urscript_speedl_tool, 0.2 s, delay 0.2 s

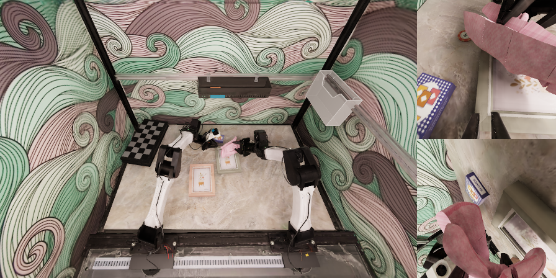R 161 807 635, -71 49 51, 9 78 -62, 29. L 45 831 659, 81 57 10, 12 1 -99, 13. Camera 885, 0 76 65, 100 0 0

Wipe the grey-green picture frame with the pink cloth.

speedl(in_tool([0.007, 0.019, 0.011, -0.02, 0.02, -0.01]), a=5) # right
rq_move(195) # right
speedl(in_tool([-0.013, 0.003, 0.008, 0.00, 0.00, 0.00]), a=5) # left
rq_move(221) # left
